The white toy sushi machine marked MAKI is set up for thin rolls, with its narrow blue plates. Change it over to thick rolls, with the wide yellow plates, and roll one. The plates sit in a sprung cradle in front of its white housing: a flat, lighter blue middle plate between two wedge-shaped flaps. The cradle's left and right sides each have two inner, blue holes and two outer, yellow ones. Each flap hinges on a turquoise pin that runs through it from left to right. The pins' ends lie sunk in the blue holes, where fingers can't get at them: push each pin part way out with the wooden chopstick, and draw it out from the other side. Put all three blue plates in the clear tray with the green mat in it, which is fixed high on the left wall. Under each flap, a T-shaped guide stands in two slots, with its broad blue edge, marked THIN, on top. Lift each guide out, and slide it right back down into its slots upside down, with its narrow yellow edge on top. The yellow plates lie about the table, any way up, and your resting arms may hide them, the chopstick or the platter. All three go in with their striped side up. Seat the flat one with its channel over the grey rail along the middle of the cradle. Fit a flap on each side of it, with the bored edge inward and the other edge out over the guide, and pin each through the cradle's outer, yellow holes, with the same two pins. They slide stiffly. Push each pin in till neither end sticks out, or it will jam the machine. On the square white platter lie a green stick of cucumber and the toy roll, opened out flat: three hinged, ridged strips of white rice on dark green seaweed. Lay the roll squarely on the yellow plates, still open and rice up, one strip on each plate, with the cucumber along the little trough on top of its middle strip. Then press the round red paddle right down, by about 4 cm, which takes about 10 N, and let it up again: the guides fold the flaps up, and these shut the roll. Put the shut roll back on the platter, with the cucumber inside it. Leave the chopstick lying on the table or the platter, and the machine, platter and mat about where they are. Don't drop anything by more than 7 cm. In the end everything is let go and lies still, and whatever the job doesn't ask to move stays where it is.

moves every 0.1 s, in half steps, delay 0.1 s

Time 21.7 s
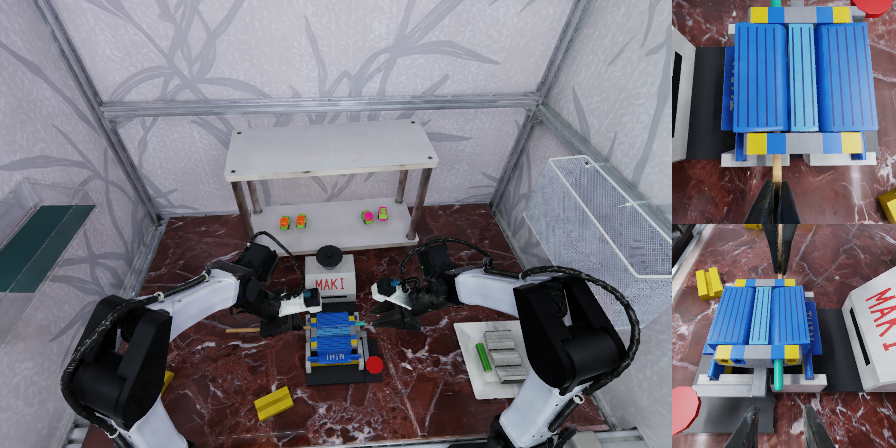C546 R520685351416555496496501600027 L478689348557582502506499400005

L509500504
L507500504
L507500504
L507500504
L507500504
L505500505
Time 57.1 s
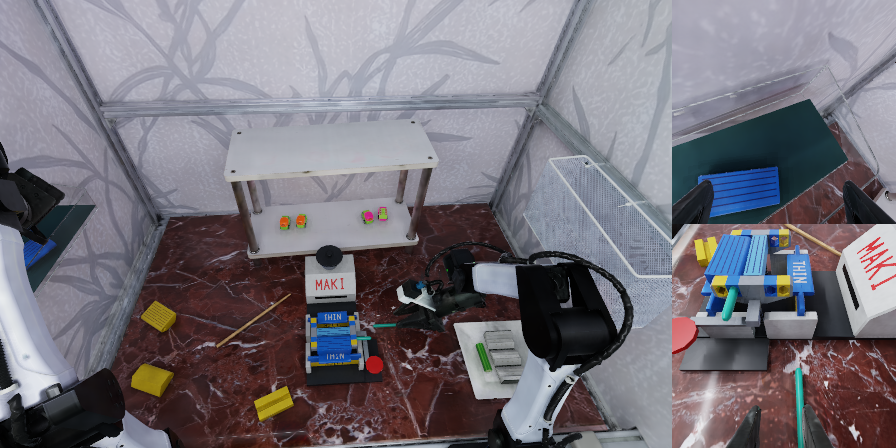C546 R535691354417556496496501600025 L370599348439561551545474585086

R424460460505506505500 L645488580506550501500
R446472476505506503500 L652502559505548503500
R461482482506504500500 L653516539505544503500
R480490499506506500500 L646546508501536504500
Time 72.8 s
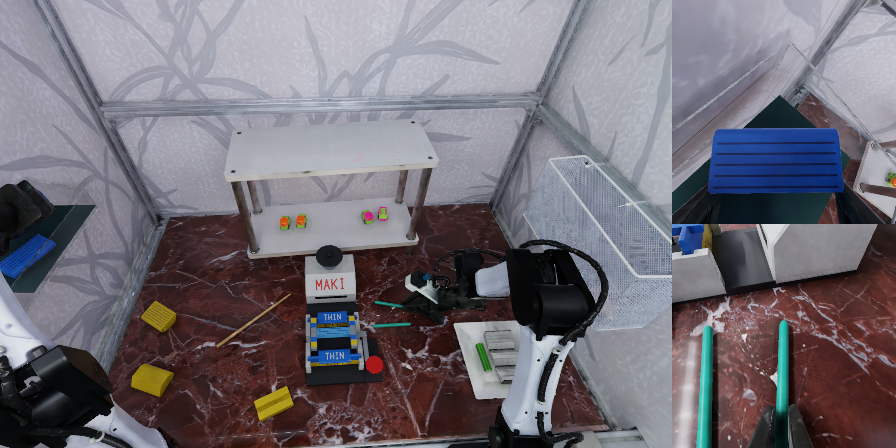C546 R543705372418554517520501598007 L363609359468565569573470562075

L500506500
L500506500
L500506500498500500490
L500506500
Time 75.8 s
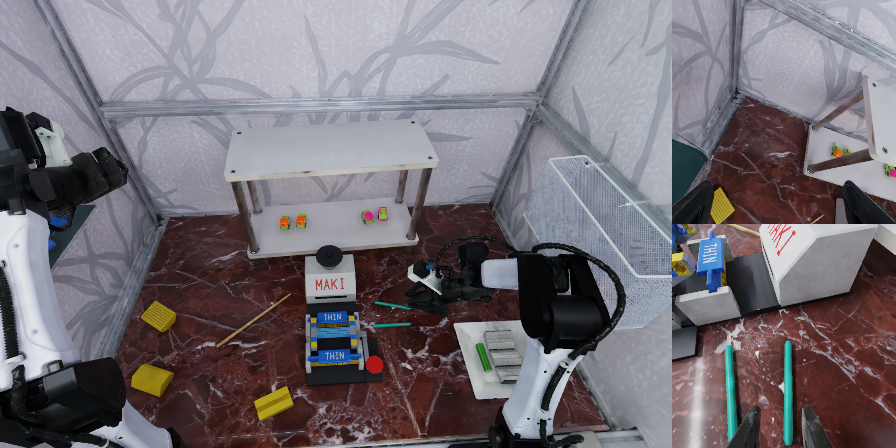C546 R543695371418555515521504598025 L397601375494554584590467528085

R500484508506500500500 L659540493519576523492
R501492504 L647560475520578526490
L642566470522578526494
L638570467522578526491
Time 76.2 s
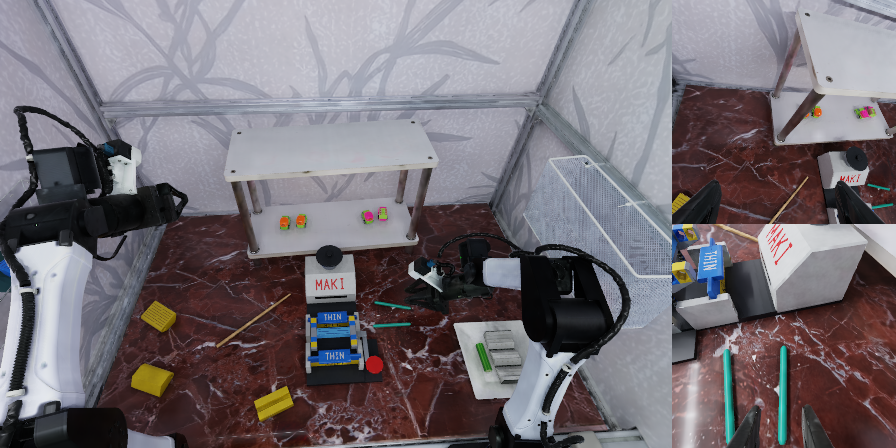C546 R543693372418554516521502598025 L421615372521555581596473494074

L638572469522578526494
L636574468521578524491
L634580466521578524494
L634582466521578522491
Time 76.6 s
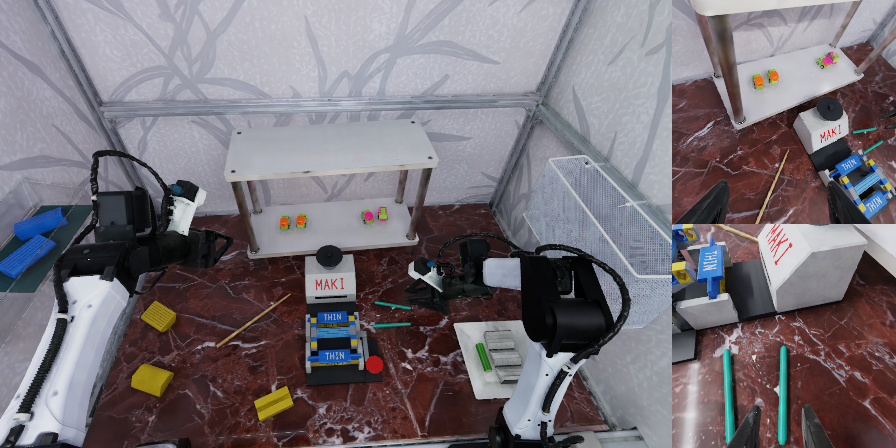C546 R543693372418554516521502598025 L443633364544558569589482458063

L635582464520578519494
L637582463520578518491
L637586465519578515494
L637598465514578516491
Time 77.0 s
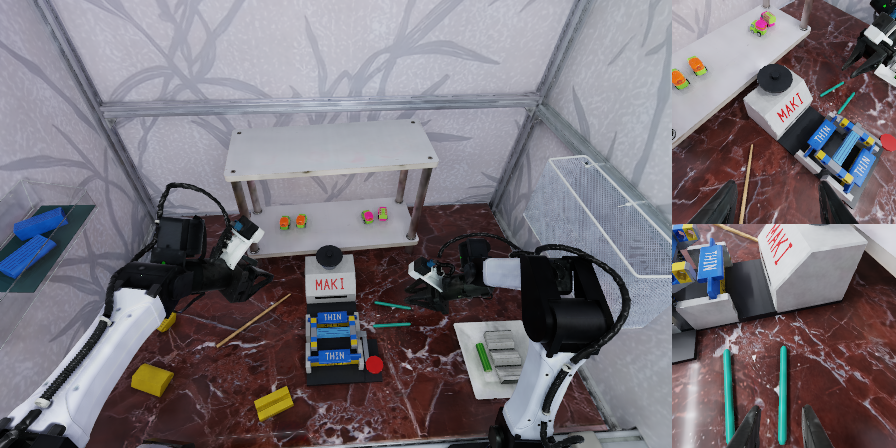C546 R543693372418554516521502598025 L464649356562561549567492426052

L634604462511576515494
L625598462509572513492
L615592461508566510495
L597576467506556508494
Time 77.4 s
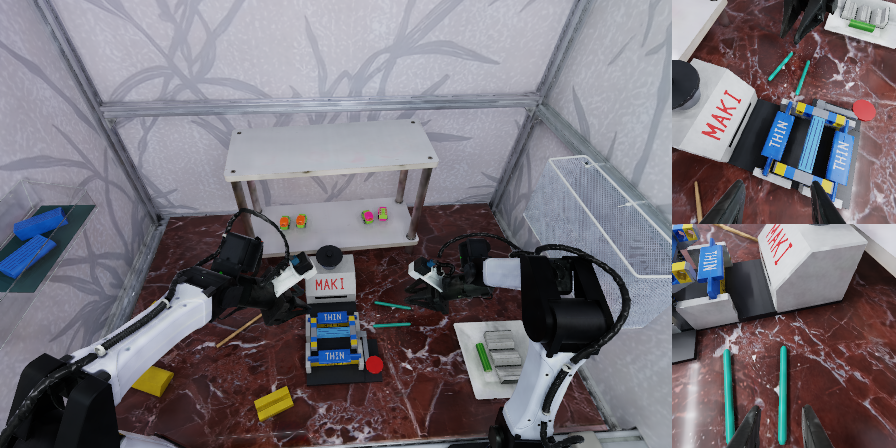C546 R543693372418554516521502598025 L482665350569567527539496408044

L584564472503548505500
L565542481504536501500
L554524491504528499500
L537500499505520495500
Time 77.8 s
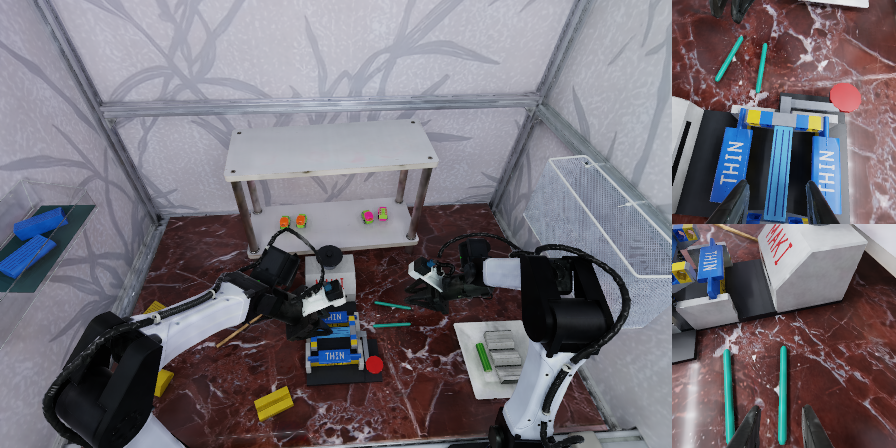C546 R543693372418554516521502598025 L495679344568573509516496401038

L528488505506514493500
L517486504504510493500
L516488502502508492500
L516490502501508494500
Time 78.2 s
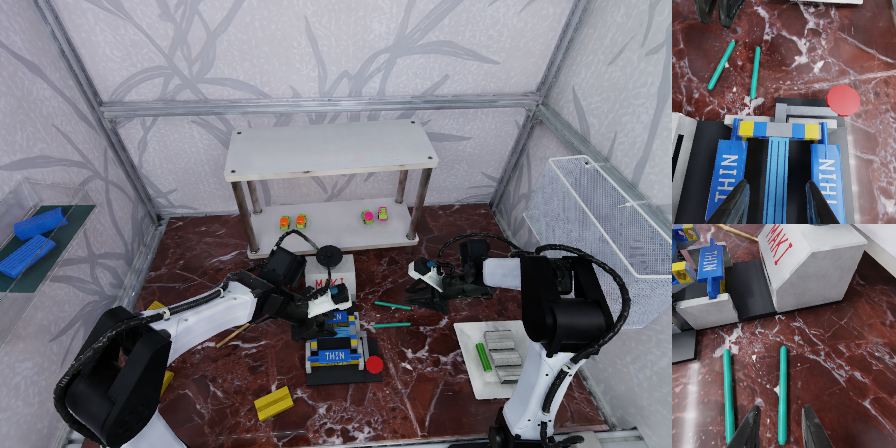C546 R543693372418554516521502598025 L497681344568573506511498401038

L514490502500508494500
L512492501500508494500
L509494498499506496500
L503498497
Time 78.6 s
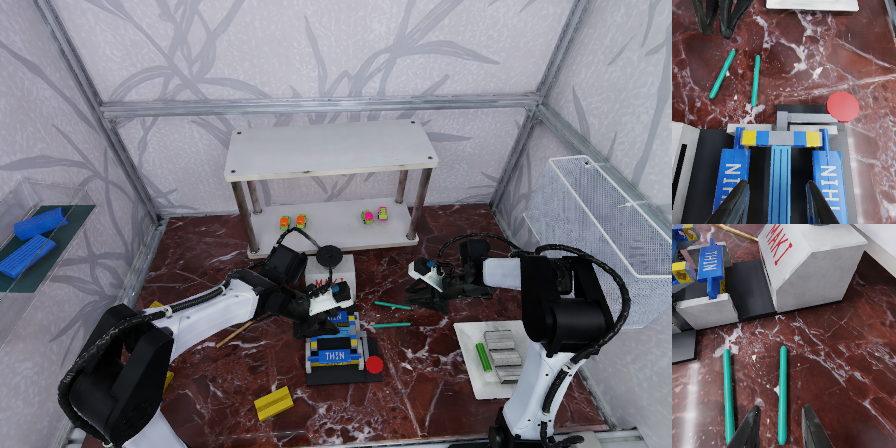C546 R543693372418554516521502598025 L499680345570571505508499400038

hold
hold
hold
hold
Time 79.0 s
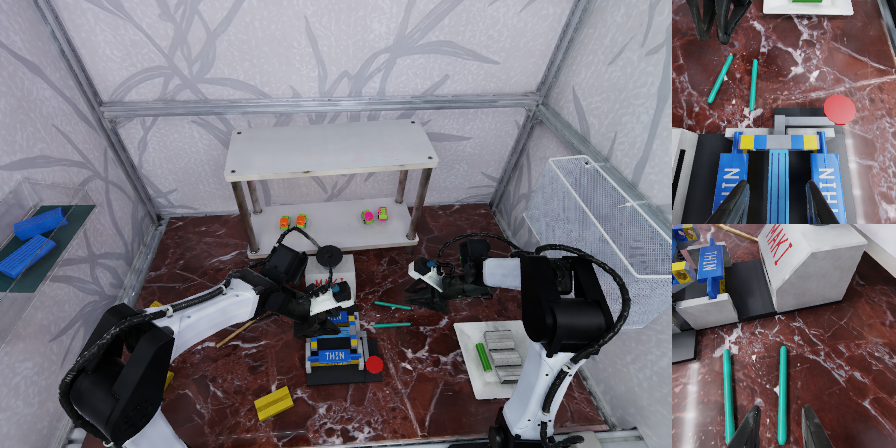C546 R543693372418554516521501598025 L500679344571570504507499400038

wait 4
L500506500
L501512502501500502500
L503520505
L504524507506500501500
L504528507506500500500
L504532507508500500500
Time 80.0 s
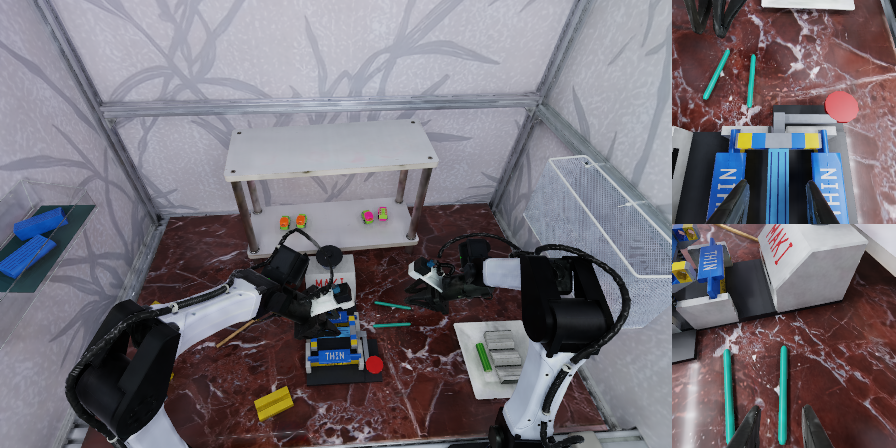C546 R543693372418554516521502598025 L500681345571571503507498400038

L500536502
L499534498
L497530497
L497528497
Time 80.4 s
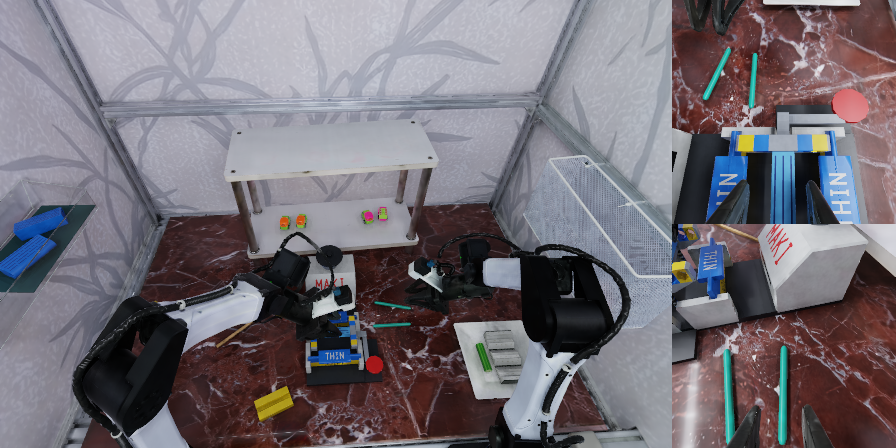C546 R543693372418554516521502598025 L500684346571570504507499400038

L495532495501498502500
L494534492
L493530494
L495524495
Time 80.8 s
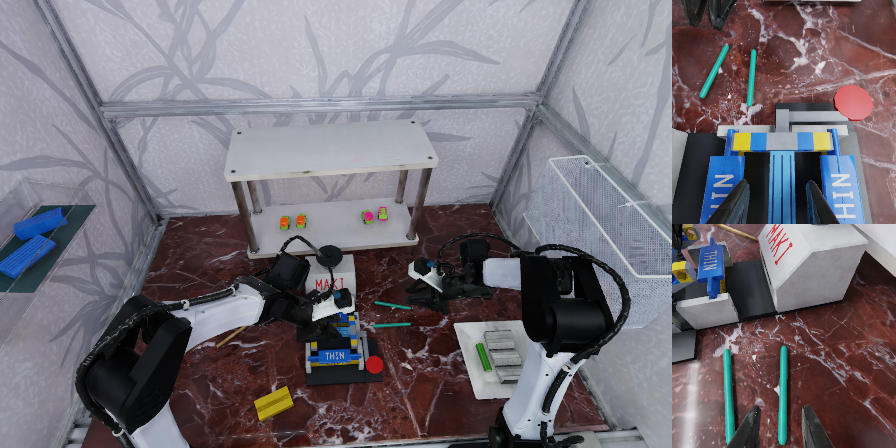C546 R543693372418554516521502598025 L500686345571570504507499400038

L497518497
L495516497
L495518495
L495518495
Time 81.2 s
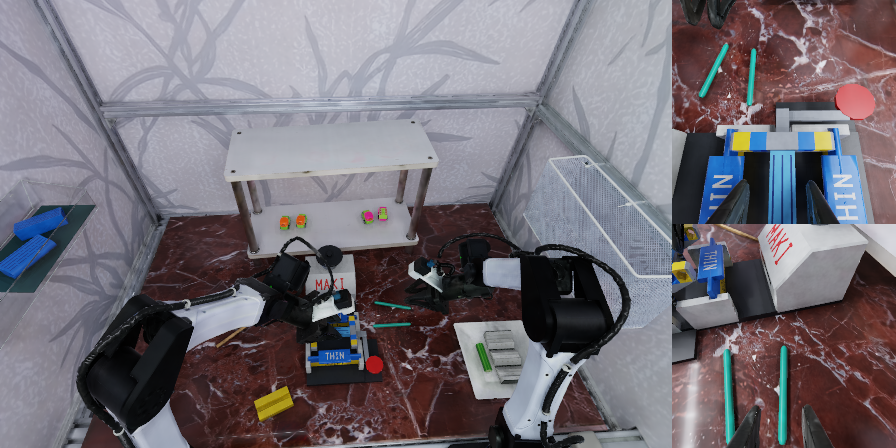C546 R543693372418554516521502598025 L500687345572570504507499400038

L495514497
L498508500
L498504501
hold
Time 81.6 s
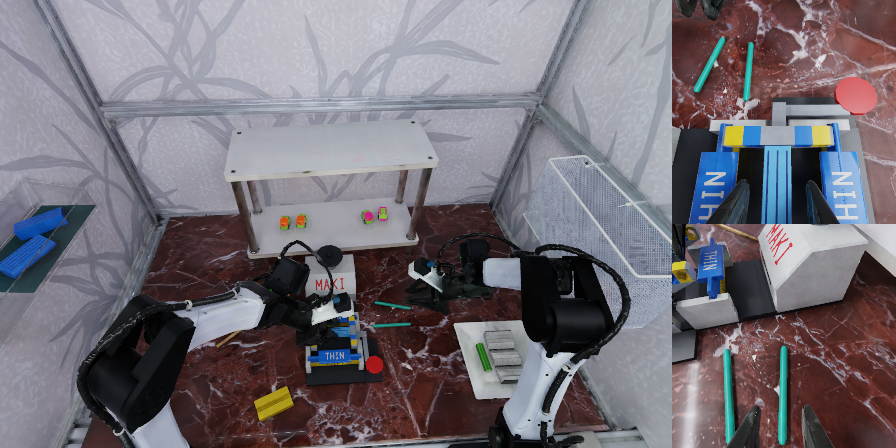C546 R543693372418554516521502598025 L500689345571570505507500400038

L500500500500500502471
L500500500498500501471
L500500500498500501485
L500498502500500502492
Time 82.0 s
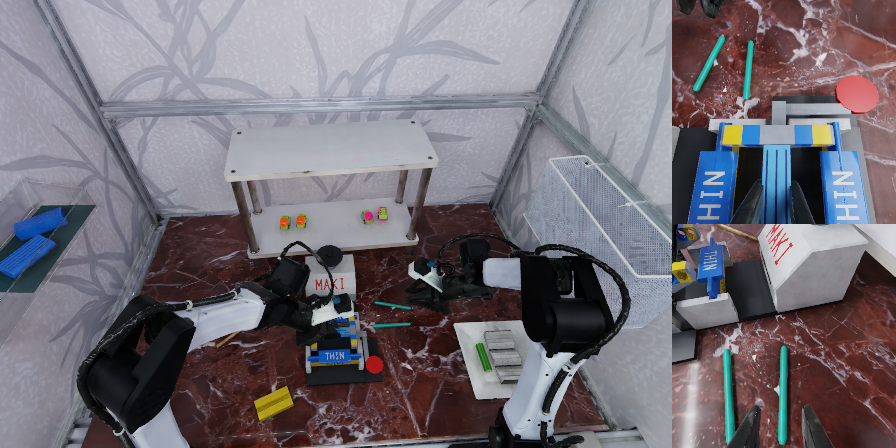C546 R543693372418554516521502598025 L500689344571571505507500400017

L500498502498500501492
L500498502500500502493
hold
hold
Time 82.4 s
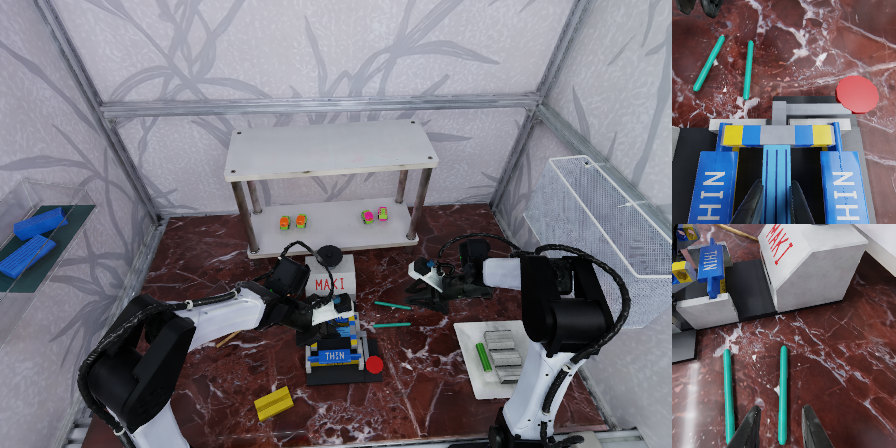C546 R543693372418554516521502598025 L500689345570571505507500400017

hold
hold
hold
hold
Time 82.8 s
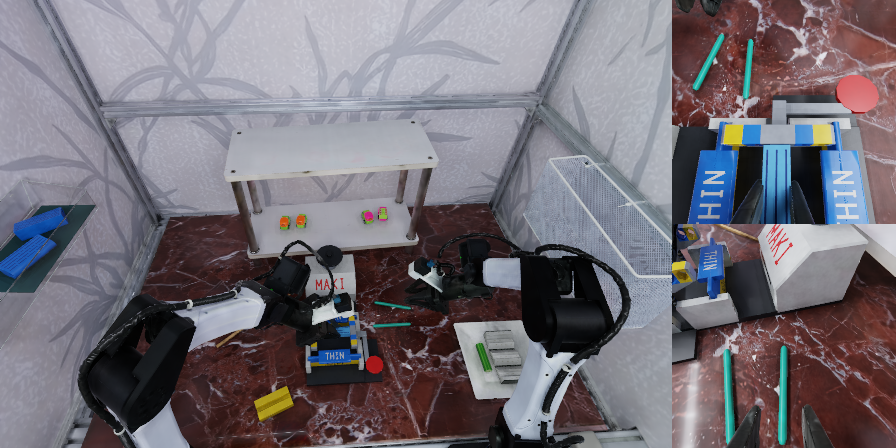C546 R543693372418554516521501598025 L500689345570571504507499400017

L497482495498500501490
L493466488493500504490
L495440488493500502490
L494418490
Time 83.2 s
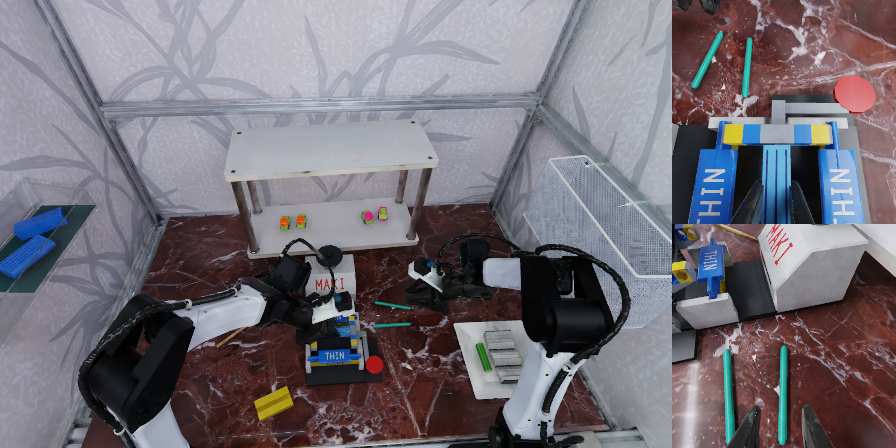C546 R543693372418554516521501598025 L500688344568573503507497400017

L484410496502496499490
L475410500507492498490
L444416502508482500490
L415418509509474504490
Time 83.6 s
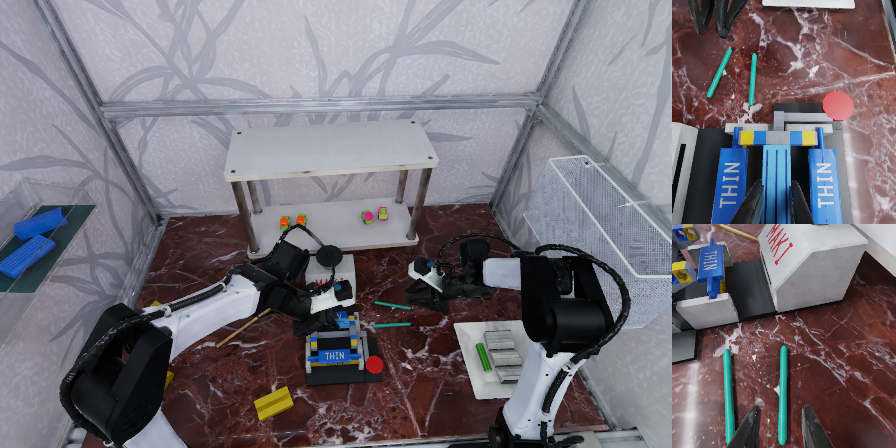C546 R543693372418554516521501598025 L499678344568573503508498400017

L384404516513462505490
L370394517515458506490
L366386517515454506490
L366384517517454506490
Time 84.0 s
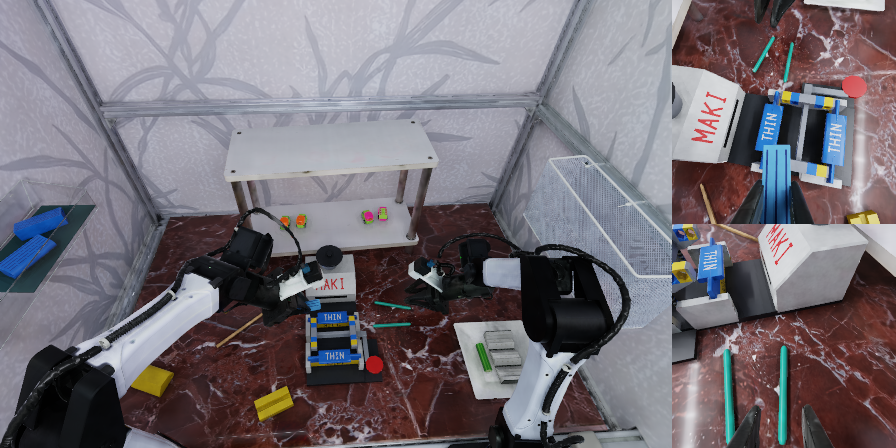C546 R543693372418554516521501598025 L480663348563574522528506404017

L368388518517456506490
L366390516517456504490
L366392516517456506490
L368390516519458507490
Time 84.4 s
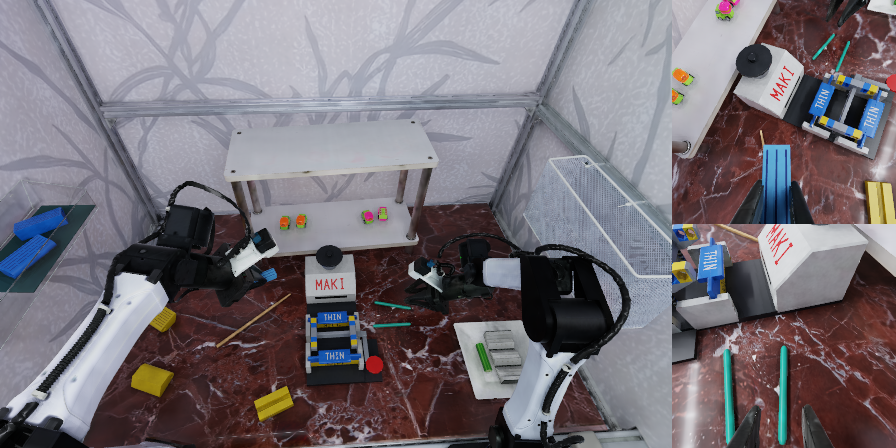C546 R543693372418554516521501598025 L458645354552573545552515416017

L368388516521458507490
L368388516523458508490
L370390517520458509490
L371392519520460509490
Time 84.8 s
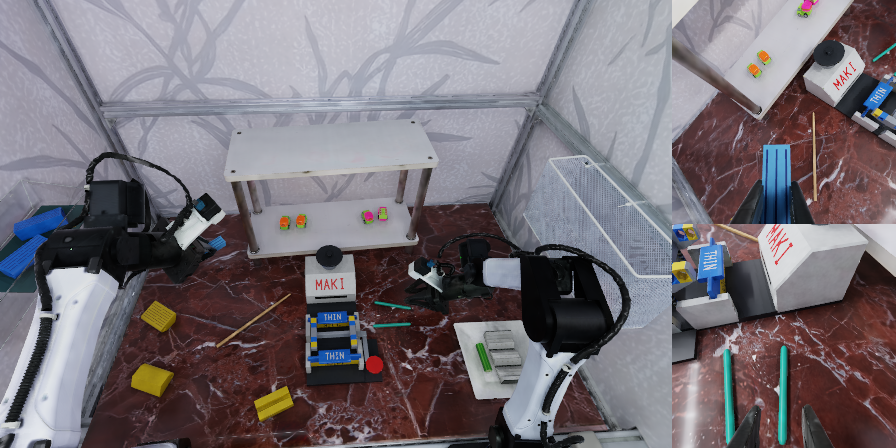C546 R543693372418554516521501598025 L436627358534568564571526435017

L368398522518458509490
L367402522516458508490
L365410513516456508490
L360418506517456506490
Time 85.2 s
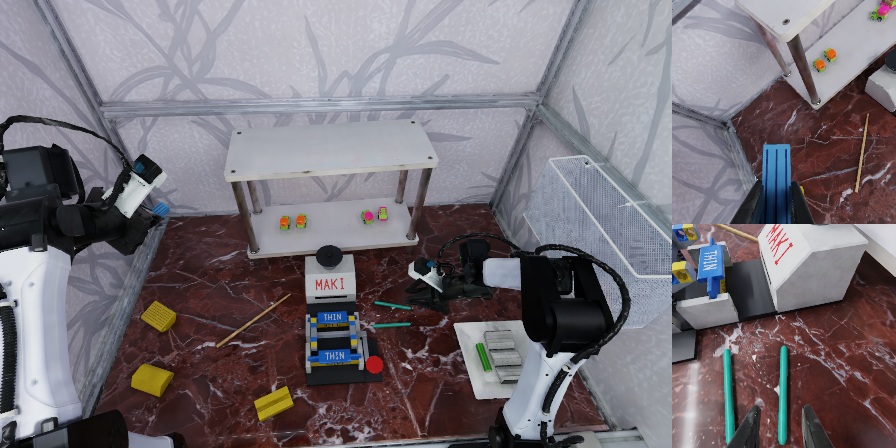C546 R543693372418554516521501598025 L416611362516563576582534454017

L359438485513454505490
L358450474510452502490
L367468456508452502490
L372478445506454501490
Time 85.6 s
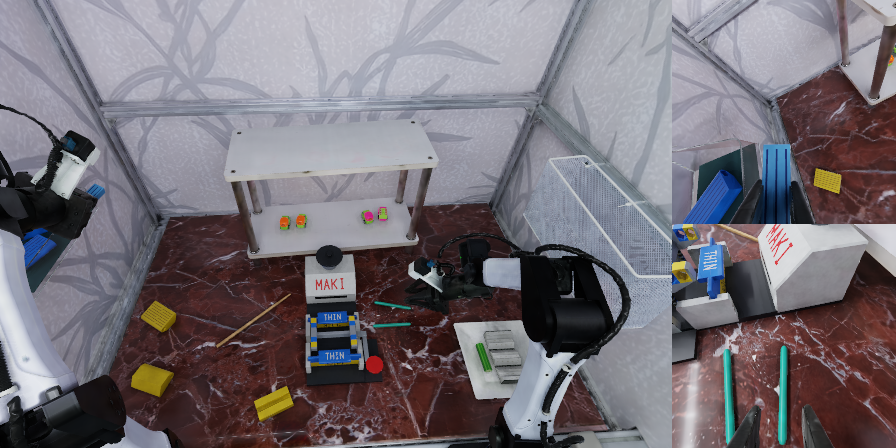C546 R543693372418554516521501598025 L389600361491558581590540481017

L379486430506456501490
L383484425506456501490
L399484427506460501490
L412484430506466501490
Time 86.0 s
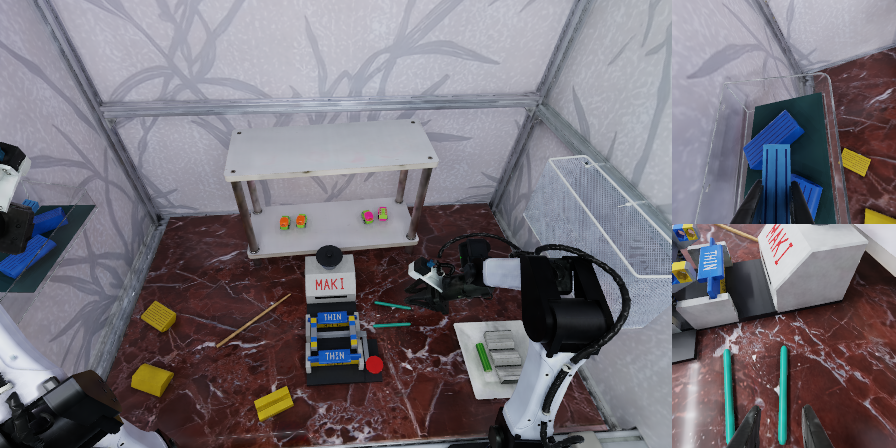C546 R543693372418554516521501598025 L371600350473559576592540502017

L434494452505474503490
L446502468505482503490
L460524494501490502490
L466538510500494502490
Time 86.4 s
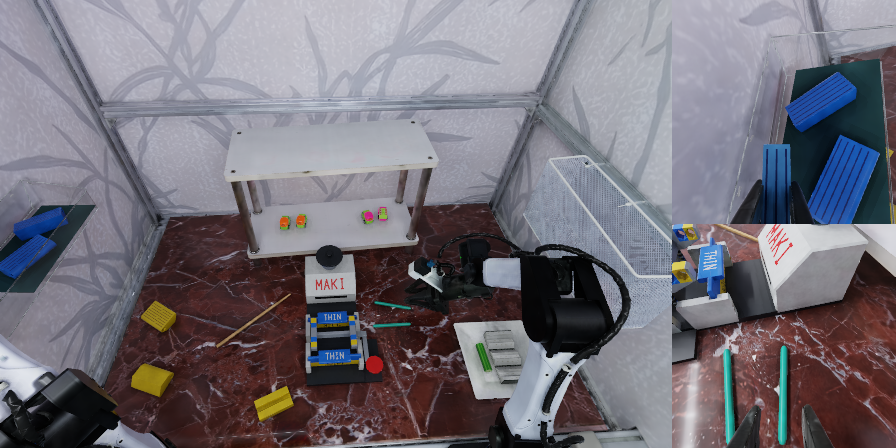C546 R543693372418554516521501598025 L359601340461560570590539517017

L472538513501496504490
L479530511500498506490
L485516509504498509490
L490504506505500512490
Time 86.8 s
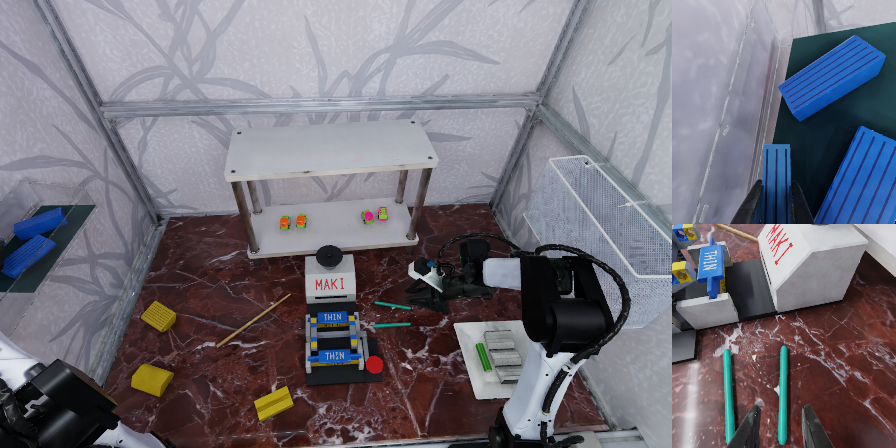C546 R543693372418554516521501598025 L354613341463567565592534517017

L497496505506500510490
L501486504506502508490
L505480505508502508490
L505480505508502508490
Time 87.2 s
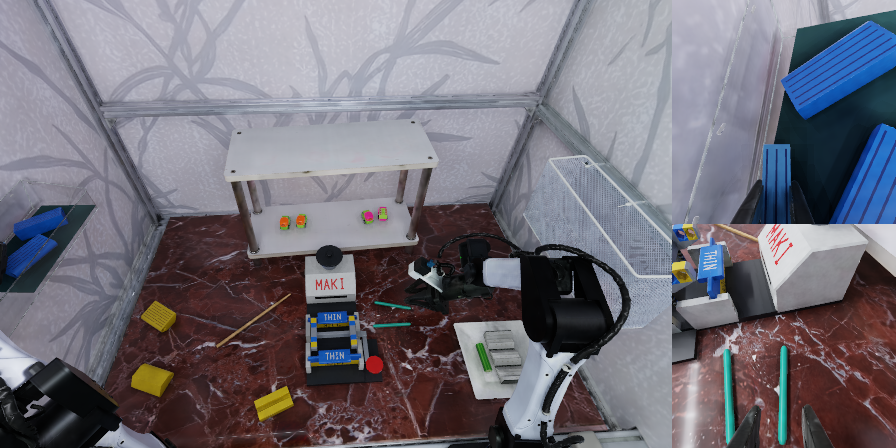C546 R543693372418554516521501598025 L353615341462567564592535518017

L505480505508502508490
L505480505508502508490
L503482503506502508490
L503484503507502506490
L500488502505502505490
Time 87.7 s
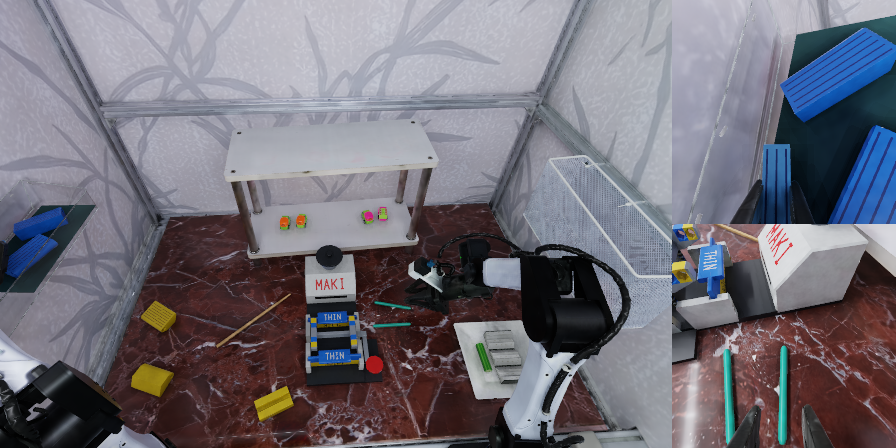C546 R543693372418554516521501598025 L354614341461565565591537518017

L499494504
hold
hold
hold
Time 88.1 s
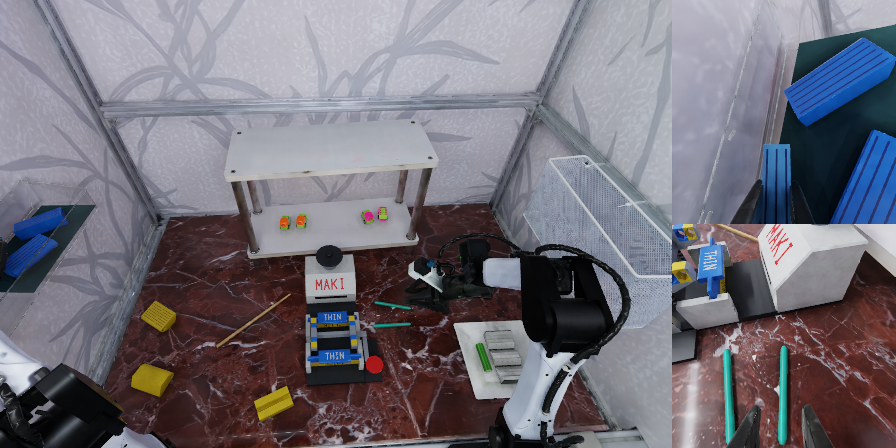C546 R543693372418554516521501598025 L354613342460563567590539518017

hold
hold
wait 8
R478502498490498489500 L500502498499498498514
R457504497481496479500 L500504498499498498510
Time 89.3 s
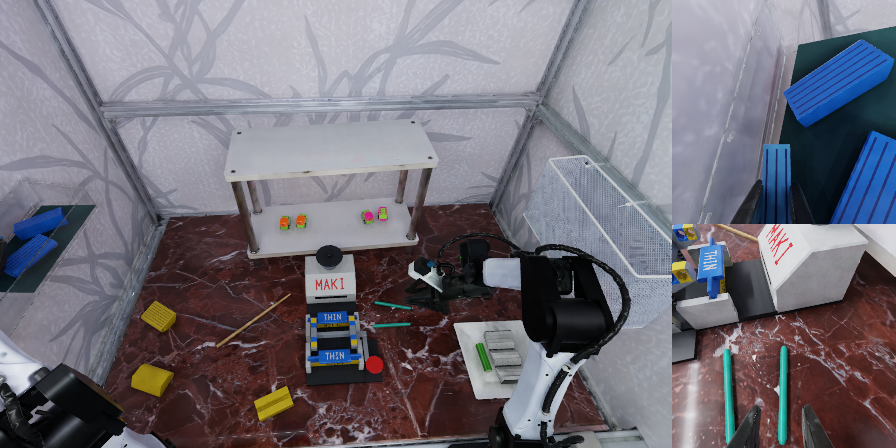C546 R543693372418554516521501598025 L354613342460563567591539518017

R416490497476490465508 L500502498499500498507
R386478496476488457508 L500504498
R368468483481486452510 L508482492500500498500
R365466470484488450506 L516462486504500499500
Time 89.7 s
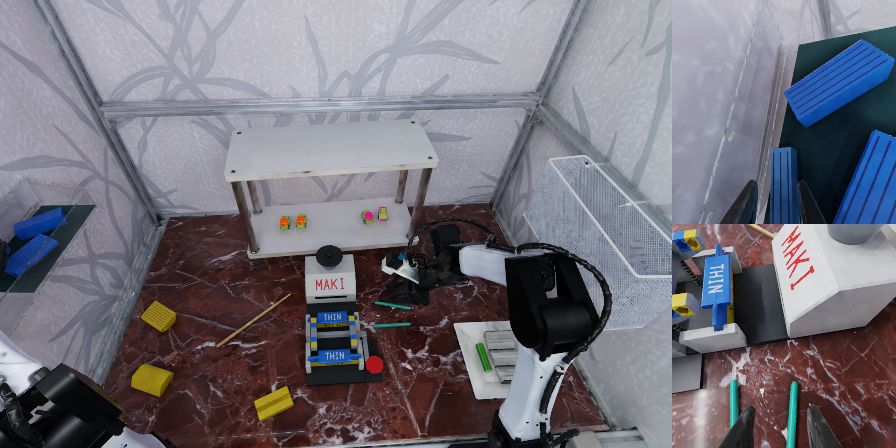C546 R527689372426567506511503599033 L354613342460563567590539518027

R376464460489492454508 L523434483508500502500
R387466457494494459505 L524420486511500505500
R408484456496498466506 L529434499511506505500
R422500459499500471500 L533458515508510500500
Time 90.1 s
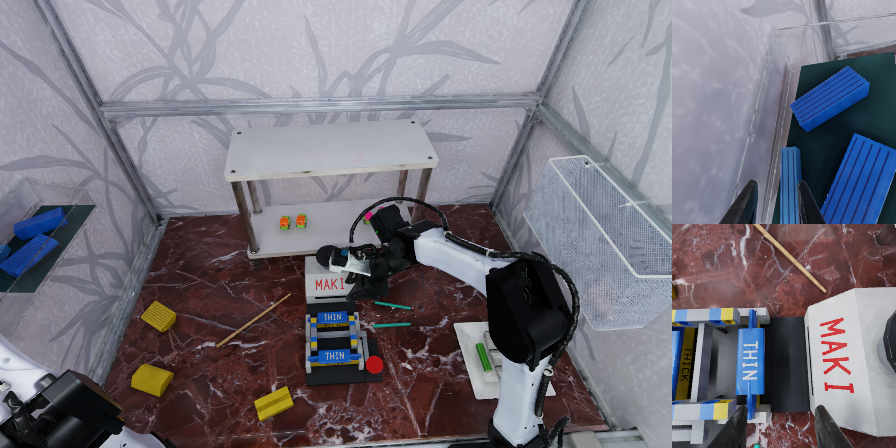C546 R503678365438579499498500600042 L357602340458557570589542519027

R438530468502502478500 L555488543503520495500
R444550477502500482500 L576496567501528494500
R460558486502502486500 L606498585501540496500
R469558492501502490500 L622498589501544496500
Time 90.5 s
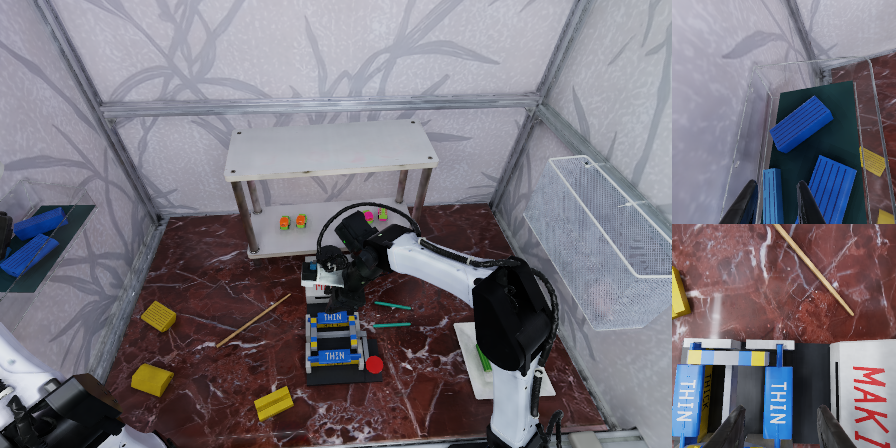C546 R492679357447584497494500600045 L366599347467556576590542508027

R481540501501504494500 L625496577501542496500
R488528505501504496500 L620496565501540496500
R492522508 L599494548500532498500
R494520507 L585494538500526498500
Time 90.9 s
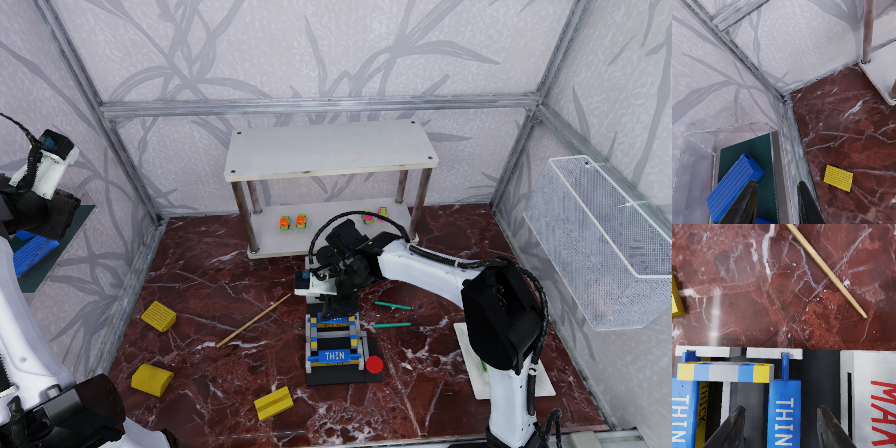C546 R490683356449586497494500600045 L387599360488557582590541485027

R495520505 L563496526500520498500
R495520505 L547496518500514498500
R495518503 L524496510500506498500
R496512501 L511496505
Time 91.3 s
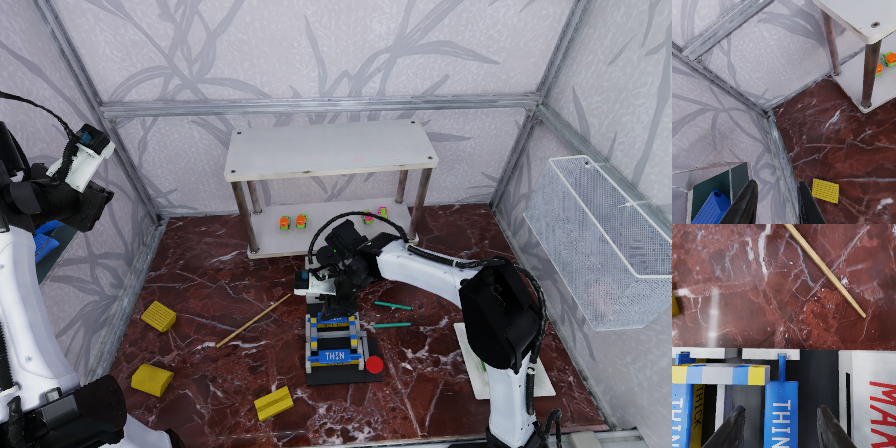C546 R490684357449586498495500600045 L398599365498557582587541474027

R496506501 L501496502
R498500501 L500496502
L500496502
L500496502
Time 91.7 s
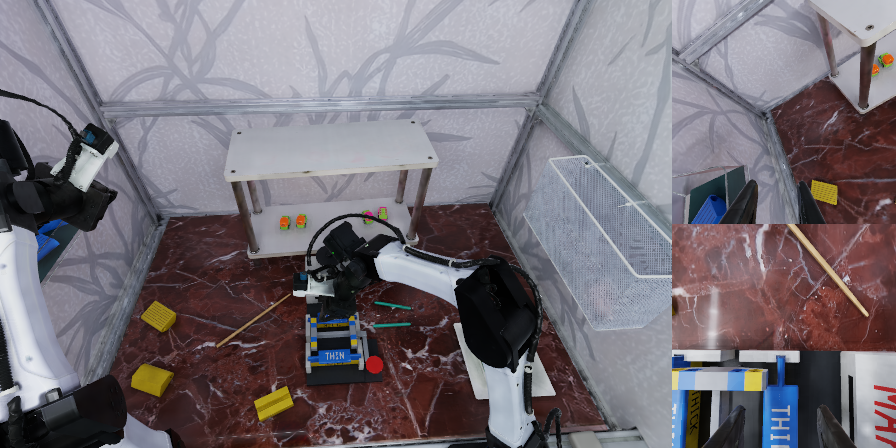C546 R489686357450586498495500600045 L399599365498557582587541473027

hold
hold
hold
hold
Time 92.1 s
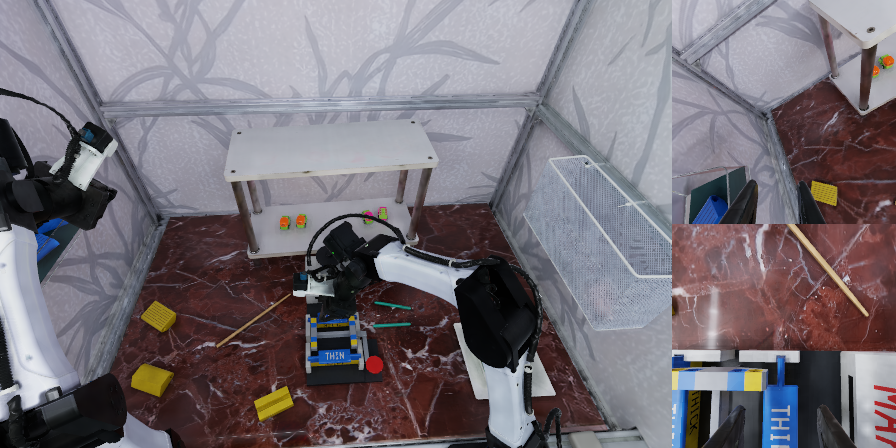C546 R489686357450586498495500600045 L399598365498556583587541474027

hold
R497510503501500502500
R495524505503500503500
R497534503
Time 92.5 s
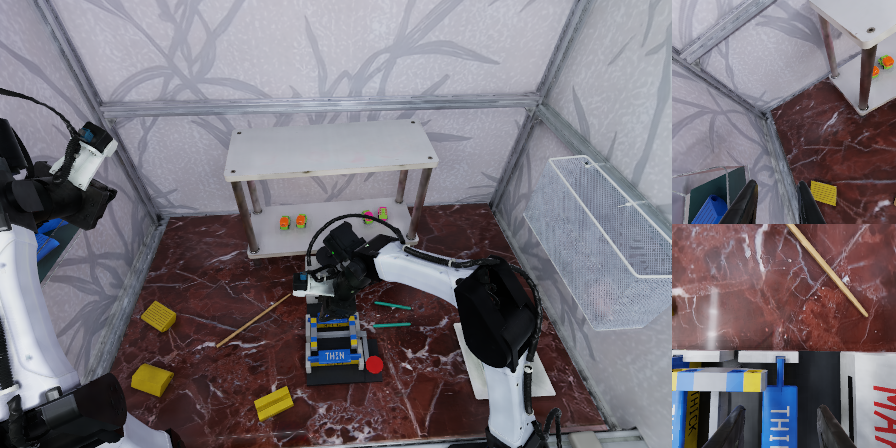C546 R489686357449586498495499600045 L399598365498556583588541474027

R498538501
R497530503
R497518505
R500514502
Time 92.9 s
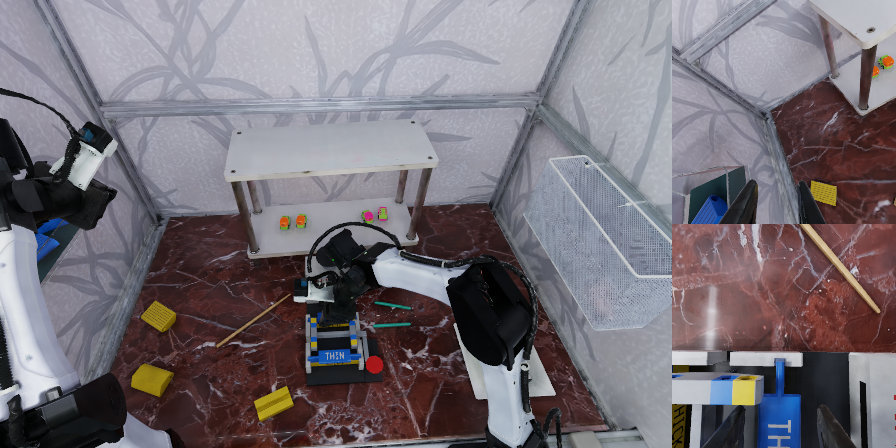C546 R489692357449586498495499600045 L399598365498556583588541474027

R500514500
R502518499500502500500
R502518499
R502516499
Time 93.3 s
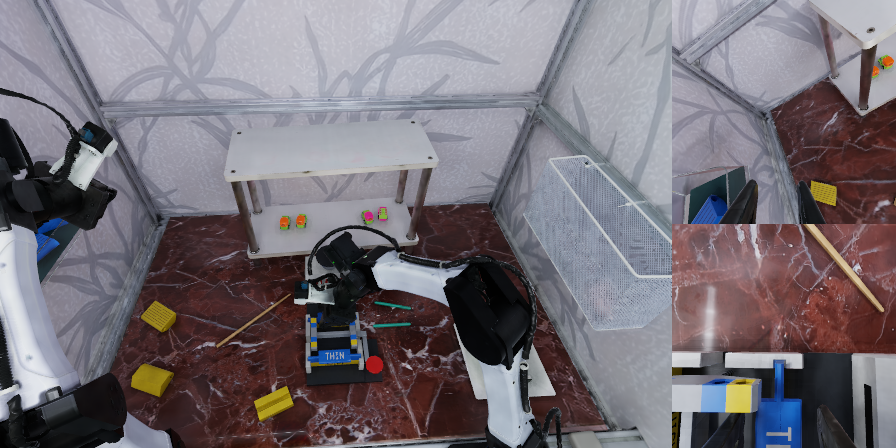C546 R489693357449586499495499600045 L399598365498556583588541474027

R502512499
R500506500
R500504500
R502504499
